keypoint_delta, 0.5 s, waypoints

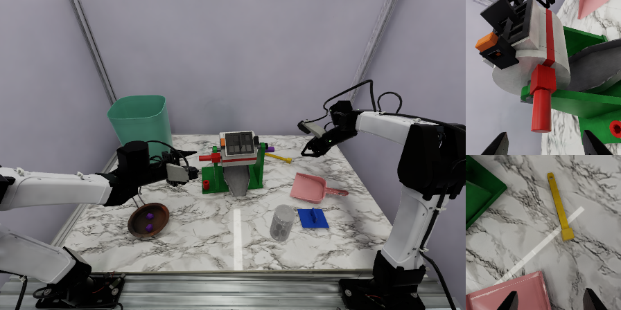R 307 500 636, -45 81 39, 68 2 74, 52. L -123 444 495, 78 21 59, 8 90 -42, 60. Camera 636, 1 64 77, 100 -1 0

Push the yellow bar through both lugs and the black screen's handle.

R535603562459465477436464505 L500500500500496501500504498
